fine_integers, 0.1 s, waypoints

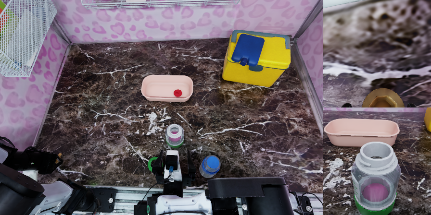R 142 4 80, 97 -4 -25, -3 -100 3, 80. L 124 450 29, 21 -7 -97, 21 98 -2, 50. Camera -4 -8 699, 46 9 -88, 4 -100 -8
14212,421,8047,24496,-135,19020,8048,12369,45044,2876,3010,29056,-655,4964

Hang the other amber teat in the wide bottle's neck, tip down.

14222,342,8033,24523,10,19018,8034,12395,45438,2699,3025,29097,-489,4930
